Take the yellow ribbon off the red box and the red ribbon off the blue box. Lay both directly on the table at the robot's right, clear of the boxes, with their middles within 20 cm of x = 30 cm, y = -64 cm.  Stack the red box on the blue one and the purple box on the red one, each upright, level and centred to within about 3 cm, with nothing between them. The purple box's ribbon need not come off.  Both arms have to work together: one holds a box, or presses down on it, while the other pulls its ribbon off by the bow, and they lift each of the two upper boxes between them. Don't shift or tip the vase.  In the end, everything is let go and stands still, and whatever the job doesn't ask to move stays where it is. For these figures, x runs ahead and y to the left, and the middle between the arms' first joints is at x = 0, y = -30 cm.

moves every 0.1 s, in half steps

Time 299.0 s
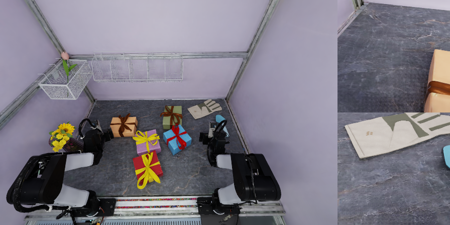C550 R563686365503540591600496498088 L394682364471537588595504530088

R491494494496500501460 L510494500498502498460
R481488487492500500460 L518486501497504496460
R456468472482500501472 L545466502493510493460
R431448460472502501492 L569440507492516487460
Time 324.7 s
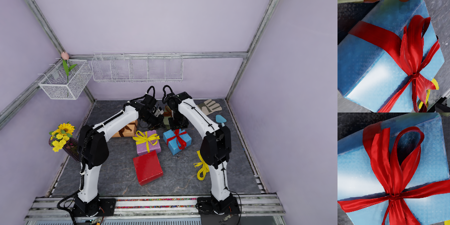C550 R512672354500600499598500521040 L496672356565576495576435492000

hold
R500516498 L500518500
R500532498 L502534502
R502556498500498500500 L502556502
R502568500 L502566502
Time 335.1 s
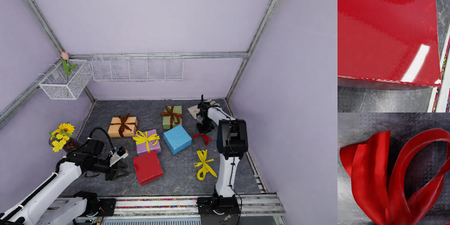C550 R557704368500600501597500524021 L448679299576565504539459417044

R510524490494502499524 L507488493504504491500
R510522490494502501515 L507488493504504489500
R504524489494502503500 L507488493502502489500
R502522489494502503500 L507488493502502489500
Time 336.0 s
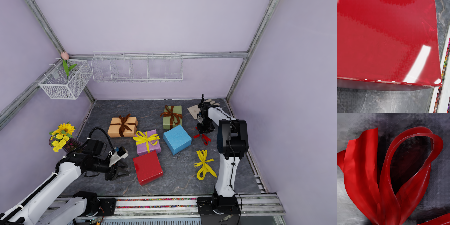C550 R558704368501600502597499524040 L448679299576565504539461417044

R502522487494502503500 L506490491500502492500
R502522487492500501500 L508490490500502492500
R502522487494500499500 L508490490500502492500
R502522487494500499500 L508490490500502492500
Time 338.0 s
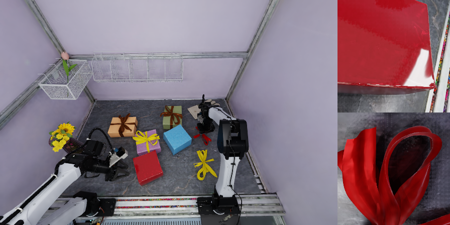C550 R558704368500600502597500523040 L449678298578562504536460416044

R502522487494500499500
R502522487494500499500
R502508487494500499500
R502494487494500499500
R502468487494500499500
R500442490
R499420492500490502500
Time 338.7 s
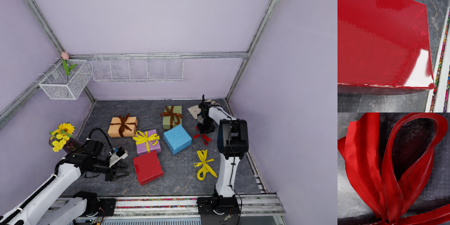C550 R558702367500600498597501523040 L449678298578562504536460416044

R496402501509482504500
R488400490518464509500
R479392488527450515500
R465394478536438518500
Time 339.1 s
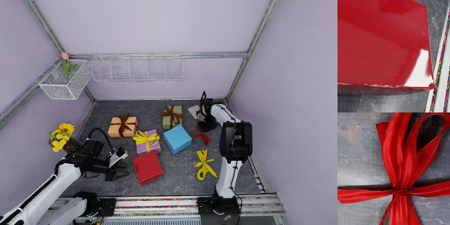C550 R556692365495600503592504539040 L449678298578562504536460416044

R454408470536432520500
R438426463537428522500
R426436461539426521500
R410442456541424523539
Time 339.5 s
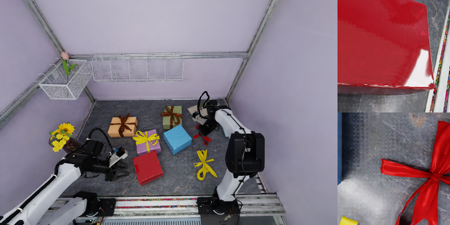C550 R549685356482598511575506566049 L449678298578562504536460416044

R397442452543422524539
R390444447546422526520
R386450444546424526500
R383456439546424526500
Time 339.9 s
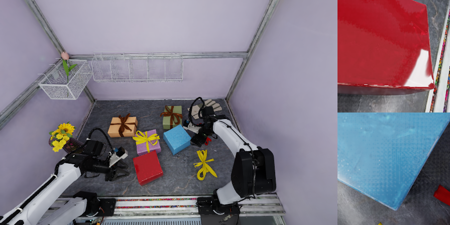C550 R533681344466593516544500590078 L449678298578562504536460416044

R378460437544426528500
R376464436544426528500
R376468436544428528500
R380470437542432529500
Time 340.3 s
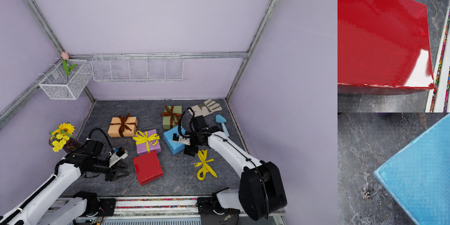C550 R516681331451586514509489599078 L449678298578562504536460416044

R385472442540436529500
R397472452538442529500
R404474457536448528500
R418472465533454526500
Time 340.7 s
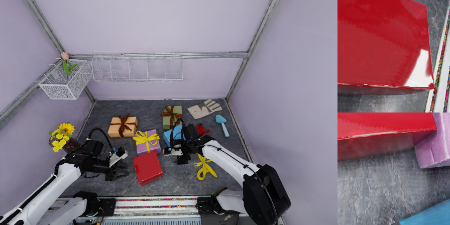C550 R502683320440580507481478596078 L449678298578562504536460416044

R425470469531458525500
R437468479527466523500
R446470482524470522500
R459472487518478519500
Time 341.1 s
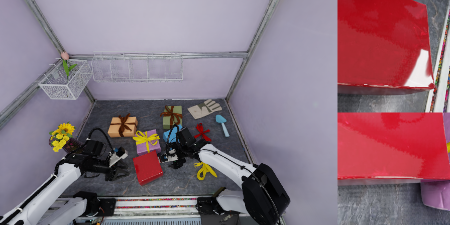C550 R494683316434575504468467589078 L449678298578562504536460416044

R468476490515484515500
R477476494510490512500
R481478495508492511500
R485478497506494509500
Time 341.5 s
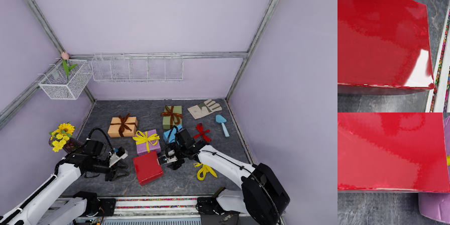C550 R493682316432574504465464586078 L449678298578562504536460416044

R487478496506494509500
R487480496506496509500
R487480496506496509500
R487480496504496509500
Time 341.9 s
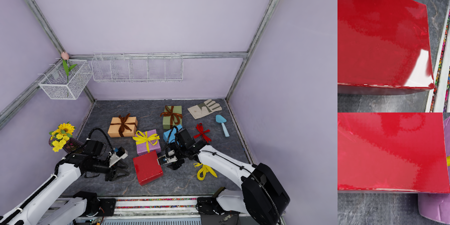C550 R493682316432573504465463586078 L449678298578562504536460416044

R487478496504496509500
R487478496504496509500
R487478498503496507500
R487478498505496507500
R487478498505496507500
R487478498505496507500
R487478498503496507500
R487478498503496507500
R489480498503498507500
R490480500505498507500
R490480500505498507500
R490480500505498507500
R492480500503498507500
R492480500503498507500
